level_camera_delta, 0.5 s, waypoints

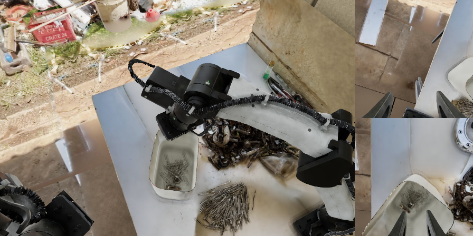R -13 525 278, -24 95 20, 85 11 52, 26. L -205 404 34, -34 89 32, 68 0 73, 60. Camera 713, 0 86 51, 100 0 0

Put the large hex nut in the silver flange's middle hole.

R499510420477571506499 L500500500500500500501
